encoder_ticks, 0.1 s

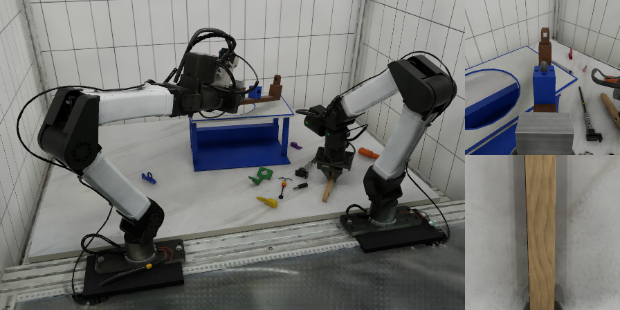R joints 22 74 33 -40 12 56, 204 -261 16, 20 -14 -97, -57 -82 0, 12. L joints -53 59 48 -4 -8 -2, 240 22 289, 67 -69 -27, -71 -70 1, 24. Camera -759 259 685, 85 -19 -49, -22 -98 0
2296,2893,2418,1594,2186,2682,12,1449,2722,2591,2002,1960,2023,24

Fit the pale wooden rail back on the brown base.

2305,2862,2457,1523,2190,2685,0,1449,2722,2591,2002,1960,2023,0
